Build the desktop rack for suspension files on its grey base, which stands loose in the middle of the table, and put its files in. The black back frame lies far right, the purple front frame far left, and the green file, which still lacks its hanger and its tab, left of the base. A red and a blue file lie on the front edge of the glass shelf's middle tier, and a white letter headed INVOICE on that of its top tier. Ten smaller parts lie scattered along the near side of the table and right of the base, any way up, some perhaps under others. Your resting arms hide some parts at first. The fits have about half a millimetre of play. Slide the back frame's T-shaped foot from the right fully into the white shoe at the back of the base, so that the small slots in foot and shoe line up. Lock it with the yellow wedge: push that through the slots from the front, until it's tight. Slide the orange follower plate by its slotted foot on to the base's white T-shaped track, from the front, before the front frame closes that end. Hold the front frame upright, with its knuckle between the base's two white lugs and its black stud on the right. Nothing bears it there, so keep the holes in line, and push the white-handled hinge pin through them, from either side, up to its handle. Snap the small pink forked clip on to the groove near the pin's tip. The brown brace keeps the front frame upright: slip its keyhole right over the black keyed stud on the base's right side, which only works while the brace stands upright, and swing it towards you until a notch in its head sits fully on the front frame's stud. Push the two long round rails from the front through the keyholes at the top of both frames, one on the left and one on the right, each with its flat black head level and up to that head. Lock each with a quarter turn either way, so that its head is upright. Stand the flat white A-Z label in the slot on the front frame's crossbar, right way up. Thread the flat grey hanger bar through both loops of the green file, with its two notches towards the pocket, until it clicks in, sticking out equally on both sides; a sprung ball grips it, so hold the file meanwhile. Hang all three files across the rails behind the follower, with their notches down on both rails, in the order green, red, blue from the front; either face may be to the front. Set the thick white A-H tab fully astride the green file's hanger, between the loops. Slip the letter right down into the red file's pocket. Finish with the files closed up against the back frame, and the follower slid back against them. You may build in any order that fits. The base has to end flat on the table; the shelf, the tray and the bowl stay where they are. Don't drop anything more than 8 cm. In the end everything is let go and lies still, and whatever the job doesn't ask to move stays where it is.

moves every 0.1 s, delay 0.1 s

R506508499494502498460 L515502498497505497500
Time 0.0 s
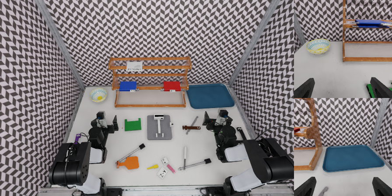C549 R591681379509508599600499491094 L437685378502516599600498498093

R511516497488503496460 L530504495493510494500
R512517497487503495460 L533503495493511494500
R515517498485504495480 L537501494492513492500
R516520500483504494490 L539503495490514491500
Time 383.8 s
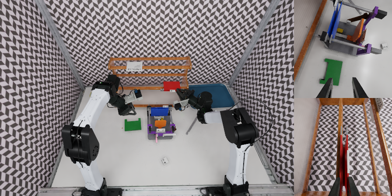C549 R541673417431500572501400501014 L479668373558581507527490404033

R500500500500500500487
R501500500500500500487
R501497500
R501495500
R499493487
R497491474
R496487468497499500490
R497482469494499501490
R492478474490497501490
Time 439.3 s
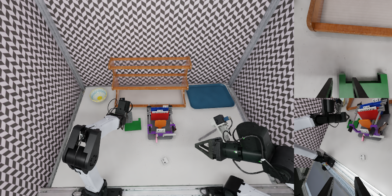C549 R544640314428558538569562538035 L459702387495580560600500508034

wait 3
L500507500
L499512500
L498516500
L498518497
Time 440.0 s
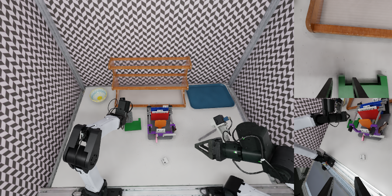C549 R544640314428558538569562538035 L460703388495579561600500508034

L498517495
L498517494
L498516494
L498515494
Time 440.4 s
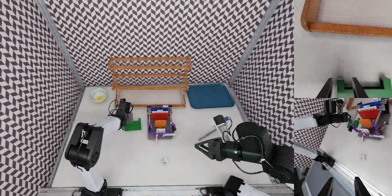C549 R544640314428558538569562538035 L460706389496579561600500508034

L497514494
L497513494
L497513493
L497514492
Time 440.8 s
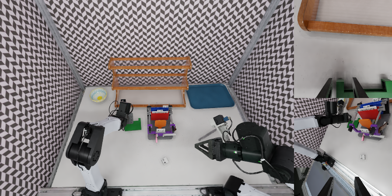C549 R544640314428558538569562538035 L460707389496579562600500507034

L497512492
L497511493
L497510493
L497510493
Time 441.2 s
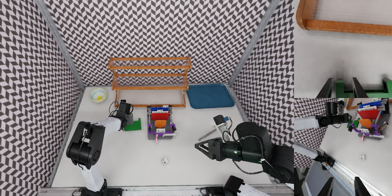C549 R544640314428558538569562538035 L460708389496579562600500507034

L497509492
L497508493
L498505496
L498502498
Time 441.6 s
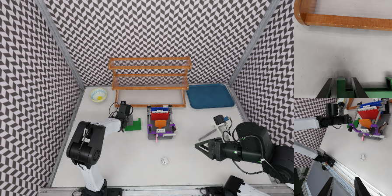C549 R544640314428558538569562538035 L460710388495580560600500507034

hold
hold
hold
hold
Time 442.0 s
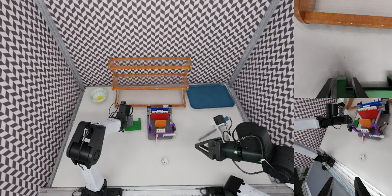C549 R544640314428558538569562538035 L459710387495580560600500507034

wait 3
L500500500500500500467
L500500500500500500467
L500500500500500500486
L500500500500499500488
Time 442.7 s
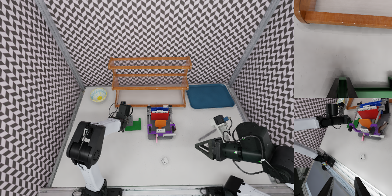C549 R544640314428558538569562538035 L459711387495580560600500507013

L500499500500499500488
L500499500500499500488
L500494500
L500489500
L500479500
L500469500
L502458500504503499490
L504449502507507497490
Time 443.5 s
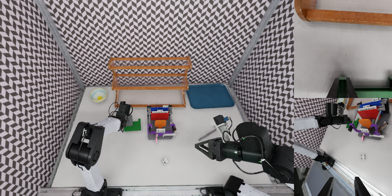C549 R544640314428558538569562538035 L459707386495581558600501507013

L508441498510512496490
L510438495511515496490
L516437489512519495490
L519439483513521495490
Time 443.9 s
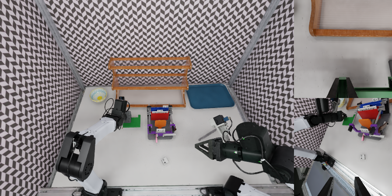C549 R544640314428558538569562538035 L460693385503576565600498498013

L524446476513523495490
L528452472513524495490
L533457470514524495490
L536460469515524495490
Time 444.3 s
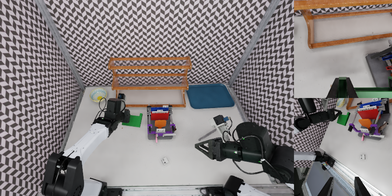C549 R544640314428558538569562538035 L465676379520566573597494478013

L538463468515524494490
L537463470516522494490
L530468478515517494490
L531469478515517494490
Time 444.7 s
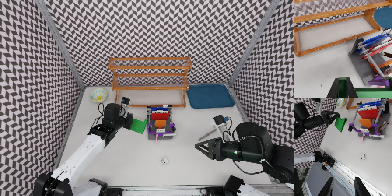C549 R544640314428558538569562538035 L475668369538557573590494458013

L532469477516517493490
L529471479515515494490
L531468477516515493490
L533467476517515492490
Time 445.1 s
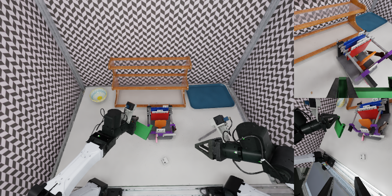C549 R544640314428558538569562538035 L483664361551548572583495445013

L530469478516514492490
L531468476516514492490
L532466476517514491490
L529468478516513491490
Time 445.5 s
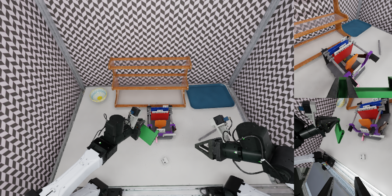C549 R544640314428558538569562538035 L492660354563538568574498433013

L530467477517513490490
L531465476518513489490
L528466478517512490490
L530463477518512489490
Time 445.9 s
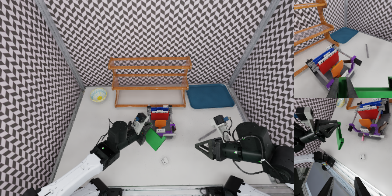C549 R544640314428558538569562538035 L502656346574527562564502423013

L530461477518512488490
L527465480516511489490
L530468480516512490490
L532469481516512490490
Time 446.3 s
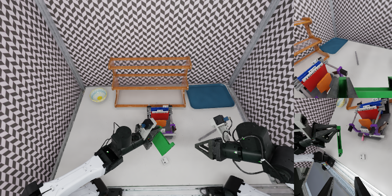C549 R544640314428558538569562538035 L511651339583515554553507416013

L529471482515511491490
L527477483512511493490
L523480487509510495490
L522483489508510497490
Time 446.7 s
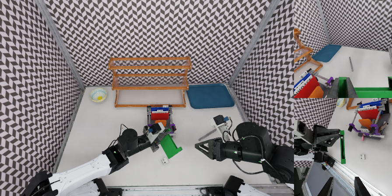C549 R544640314428558538569562538035 L520649335588509546545513411013

L520482490507509497490
L518477490507509496490
L513475491507507494490
L511471494506505494490
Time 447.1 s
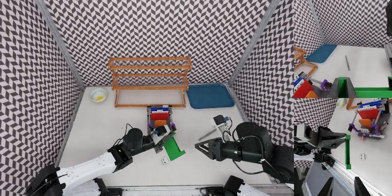C549 R544640314428558538569562538035 L525652333591512540538515409013

L510469495505503494490
L511466497505503494490
L511469498504502494490
L508476498503502496490
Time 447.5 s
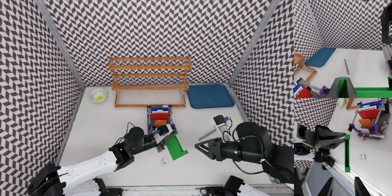C549 R544640314428558538569562538035 L527648333592509538536517408013

L506482497503501497490
L503483498503501497490
L503483498503501496490
L503482499503501496490
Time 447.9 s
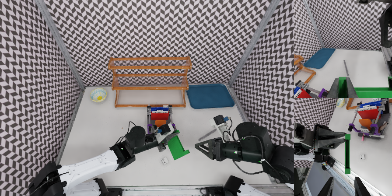C549 R544640314428558538569562538035 L529647332592509537536517408013

L503482498503501496490
L502483499503501496490
L501489499502500497490
L500493499
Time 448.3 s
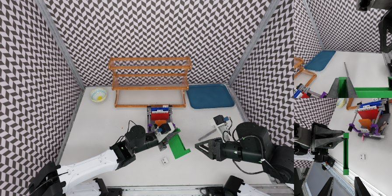C549 R544640314428558538569562538035 L529644332593506537536517408013

L500495499
L500496500
L500496500
L500497500
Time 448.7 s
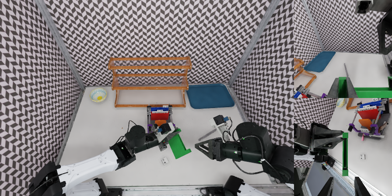C549 R544640314428558538569562538035 L529644332593505537535518408013

hold
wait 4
R495506499
R491512499
R491511500
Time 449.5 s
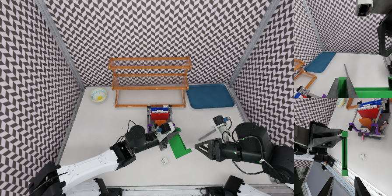C549 R544641313428559536569561538035 L529643332593505537536518408013

R491507504
R491503505502503502500
R491504505502503502500
R492503505501503502500
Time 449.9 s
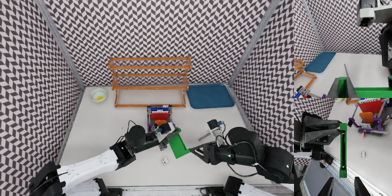C549 R541646312428561535570561538035 L529643332593504537536518408013

R493502506501503502500
R493501505502503502500
R494500504502502502500
R494500504
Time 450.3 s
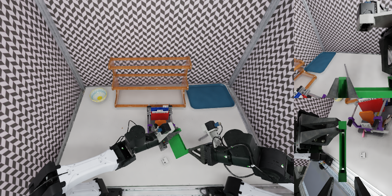C549 R540648312429561536570560538035 L529643332593504537536518408014

R495499505501502502500
R495499504
R495500503
R496499503
